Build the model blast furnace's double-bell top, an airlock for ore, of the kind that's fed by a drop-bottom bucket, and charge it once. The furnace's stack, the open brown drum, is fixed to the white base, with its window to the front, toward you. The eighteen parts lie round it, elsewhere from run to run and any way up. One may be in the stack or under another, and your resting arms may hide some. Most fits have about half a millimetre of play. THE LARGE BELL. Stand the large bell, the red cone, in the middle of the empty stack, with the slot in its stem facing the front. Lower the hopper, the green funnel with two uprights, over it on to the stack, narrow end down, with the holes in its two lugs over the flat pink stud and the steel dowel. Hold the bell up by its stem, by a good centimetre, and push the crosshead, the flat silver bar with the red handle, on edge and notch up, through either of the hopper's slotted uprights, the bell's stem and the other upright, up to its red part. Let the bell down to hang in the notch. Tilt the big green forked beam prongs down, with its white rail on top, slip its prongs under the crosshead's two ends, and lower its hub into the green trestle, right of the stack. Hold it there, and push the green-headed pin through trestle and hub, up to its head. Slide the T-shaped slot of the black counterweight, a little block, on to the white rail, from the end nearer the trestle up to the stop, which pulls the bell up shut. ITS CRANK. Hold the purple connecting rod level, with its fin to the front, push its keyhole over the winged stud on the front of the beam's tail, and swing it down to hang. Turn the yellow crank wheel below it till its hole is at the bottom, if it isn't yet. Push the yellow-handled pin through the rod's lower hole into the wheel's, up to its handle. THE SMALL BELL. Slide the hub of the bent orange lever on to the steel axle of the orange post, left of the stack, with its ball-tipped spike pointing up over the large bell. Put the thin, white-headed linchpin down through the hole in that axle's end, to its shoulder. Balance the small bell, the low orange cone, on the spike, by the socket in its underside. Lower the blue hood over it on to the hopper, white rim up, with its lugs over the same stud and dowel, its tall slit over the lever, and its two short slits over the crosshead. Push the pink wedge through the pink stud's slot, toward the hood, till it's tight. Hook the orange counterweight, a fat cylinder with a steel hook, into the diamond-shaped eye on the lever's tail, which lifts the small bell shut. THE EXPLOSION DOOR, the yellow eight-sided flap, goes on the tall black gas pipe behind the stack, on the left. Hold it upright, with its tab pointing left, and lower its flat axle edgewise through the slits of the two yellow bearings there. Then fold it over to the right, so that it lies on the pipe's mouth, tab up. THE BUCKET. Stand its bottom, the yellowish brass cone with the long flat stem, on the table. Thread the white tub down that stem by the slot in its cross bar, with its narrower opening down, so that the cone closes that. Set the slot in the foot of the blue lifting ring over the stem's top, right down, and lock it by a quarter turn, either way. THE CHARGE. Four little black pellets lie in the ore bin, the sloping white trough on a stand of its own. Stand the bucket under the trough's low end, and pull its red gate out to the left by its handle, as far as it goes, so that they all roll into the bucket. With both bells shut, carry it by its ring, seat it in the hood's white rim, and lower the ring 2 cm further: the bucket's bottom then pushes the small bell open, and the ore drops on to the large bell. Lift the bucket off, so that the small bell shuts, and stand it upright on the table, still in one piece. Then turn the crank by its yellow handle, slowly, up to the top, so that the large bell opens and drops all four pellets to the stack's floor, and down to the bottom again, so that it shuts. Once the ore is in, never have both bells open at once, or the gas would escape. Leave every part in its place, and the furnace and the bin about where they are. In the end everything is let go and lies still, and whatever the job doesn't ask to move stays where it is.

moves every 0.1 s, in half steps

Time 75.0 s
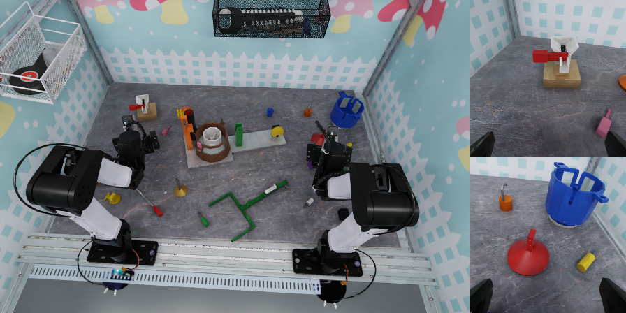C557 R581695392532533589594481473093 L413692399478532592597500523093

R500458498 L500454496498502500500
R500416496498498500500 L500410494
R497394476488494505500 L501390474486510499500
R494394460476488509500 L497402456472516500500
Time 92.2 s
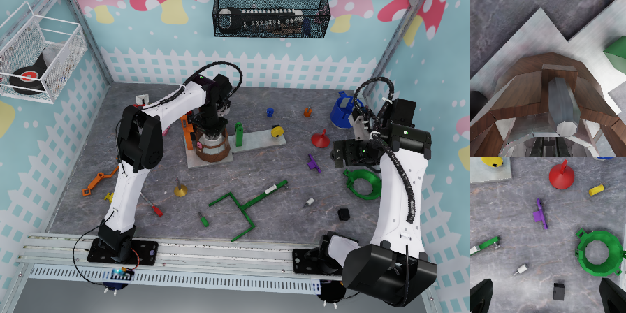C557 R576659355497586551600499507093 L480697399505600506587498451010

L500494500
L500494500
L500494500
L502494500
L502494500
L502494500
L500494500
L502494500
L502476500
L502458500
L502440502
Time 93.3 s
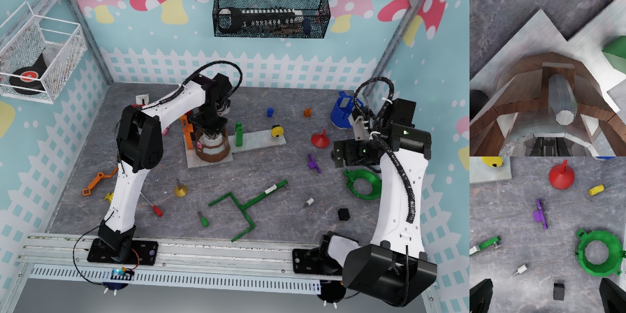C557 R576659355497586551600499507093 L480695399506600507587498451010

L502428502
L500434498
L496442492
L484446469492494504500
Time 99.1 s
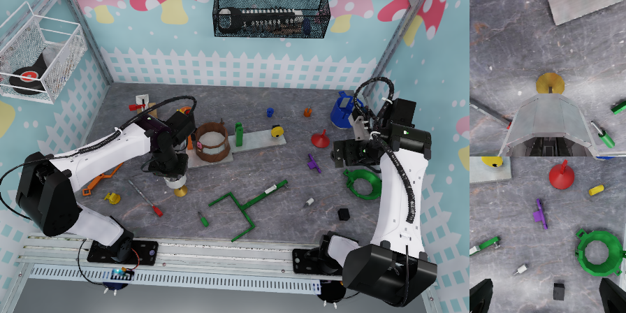C557 R576659355497586551600499507093 L453688352502600509599499487010

hold
hold
hold
hold
hold
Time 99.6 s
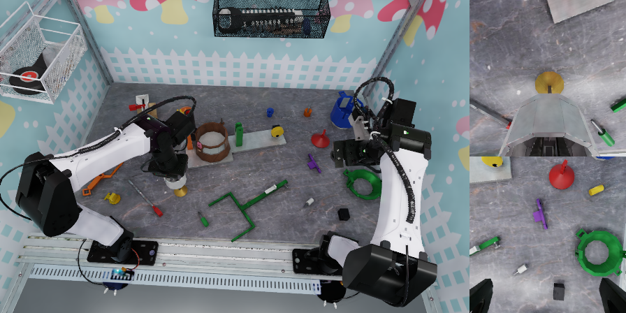C557 R576659355497586551600499507093 L453688352503600508599498486010

hold
hold
hold
L500504504500498502500
L500510506502496502500
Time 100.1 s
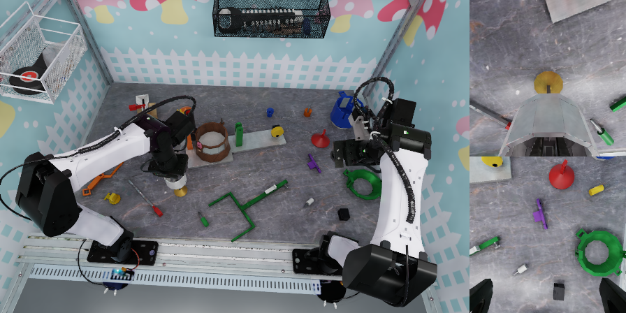C557 R576659355497586551600499507093 L453688352504600508599497486010

L503516510502494504500
L500516508502496504500
L500510508502496504500
L498510506500496504500
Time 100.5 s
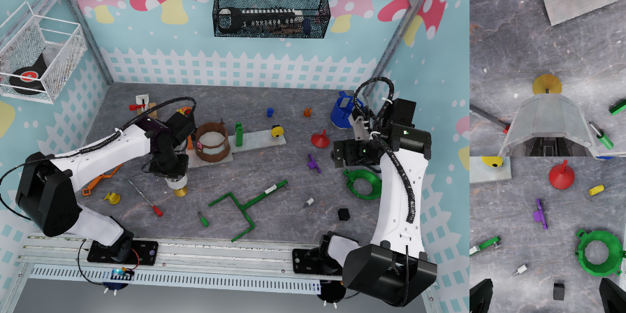C557 R576659355497586551600499507093 L454689352505600509599497486010

L498508504500496506500
L498508504500496506500
L498508504498496506500
L496508504498496506500
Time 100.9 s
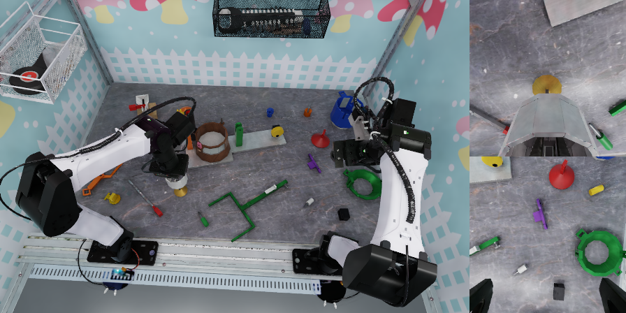C557 R576659355497586551600499507093 L454689352505599509599497487010

L496508504498498506500
L498506504
L498506504
L498506504
L498506504
L498506504
L498504504
L500500504
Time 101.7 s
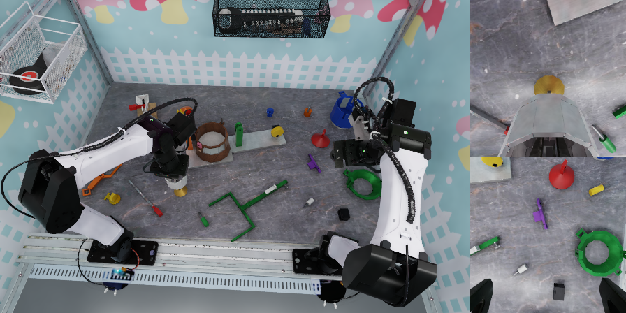C557 R576659355497586551600499507093 L453691353502600508599499487010

L500498504
L502498504
L502498504
L502498504
L502498504
L502498504
L502498504
L502496502
L502496502
L504496502
L502496504
L502496504
L502496504
L504496504
L504496504504500498500
L506494506
L504494504
L504494504
L502496502
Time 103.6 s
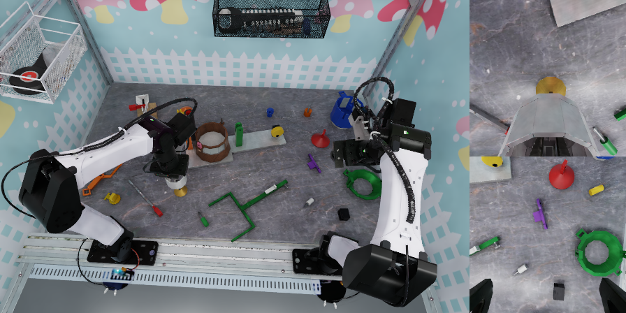C557 R576659355497586551600499507093 L453691353502600509599499488010

L502496500
L502496500
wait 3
L502502496500502498500
L506506494
L504506494
L502506492
L500506492
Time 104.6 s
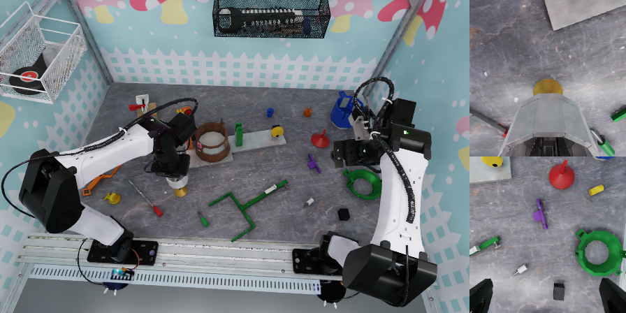C557 R576659355497586551600499508093 L454691353503599510599499488010

L497506490
L497506490
L497506490
L497506490
L497506490
L498504492
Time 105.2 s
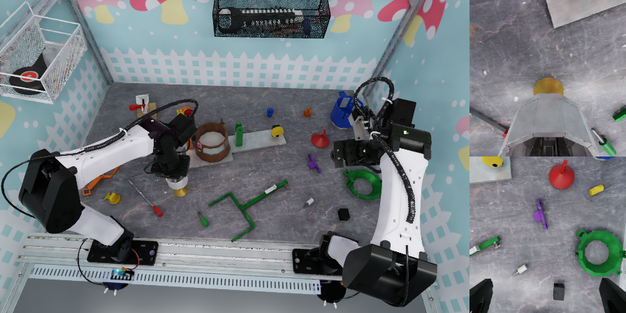C557 R576659355497586551600499508093 L454691353502600509599499488010

L500502496
hold
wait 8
L500506500
L498510500
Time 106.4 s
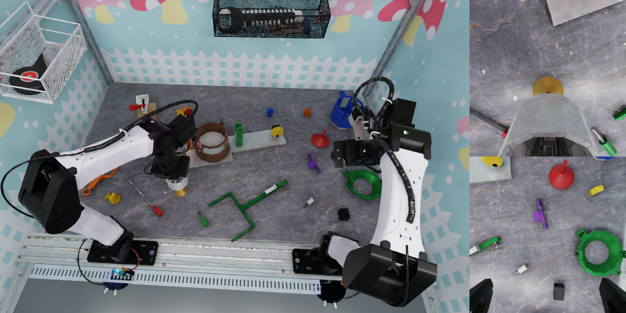C557 R576659355497586551600499508093 L454692352503600509599499488010

L498516500
L498516502
L498516504500498500500
L500516506
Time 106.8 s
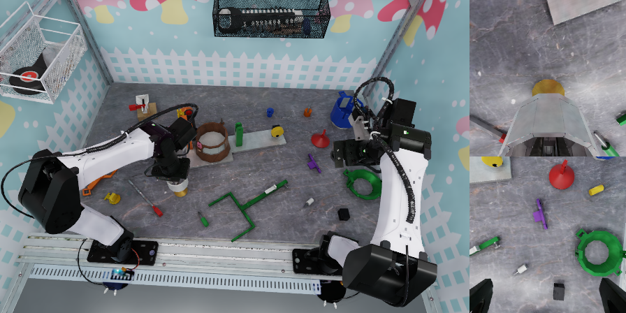C557 R576659355497586551600499508093 L454694352503600509599498488010

L500512504
L500510504
L498506502
L498506502
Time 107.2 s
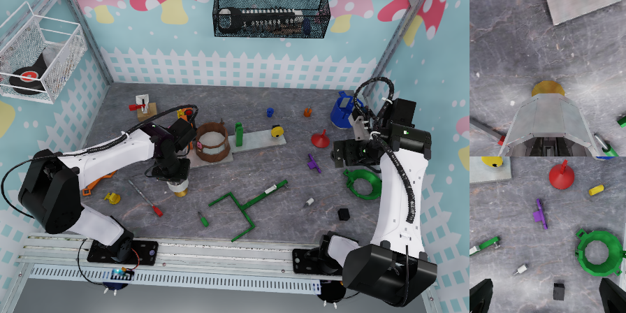C557 R576659355497586551600499508093 L454695352503600509599498488010

L498506502
L498506500
L498506500
L498506500
L498506502
L498504502
L498504500
L500504500
L500504500
L498518500
L498532500
L498542500
L502542504
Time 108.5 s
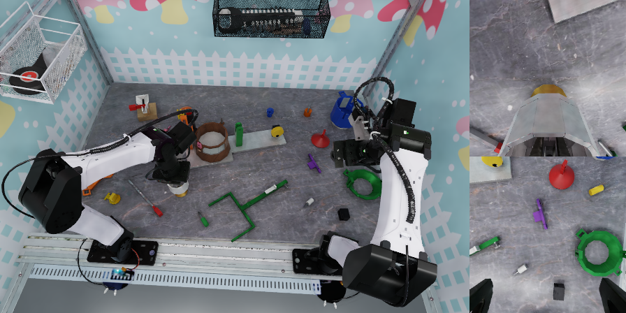C557 R576659355497586551600499508093 L453699352503599509599498488010

L502532506
L502528506
L502526506
L502528504
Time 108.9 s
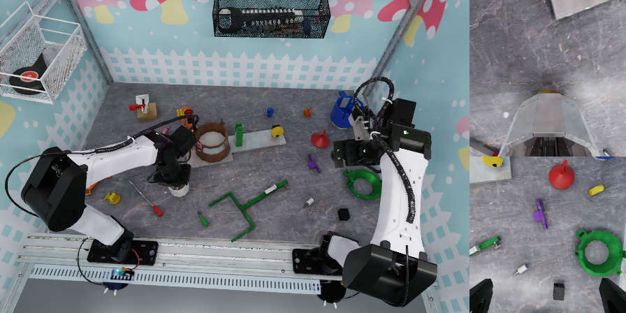C557 R576659355497586551600499508093 L453703352503600509599498488010

L502526504
L502522504
L500520504
L500520502
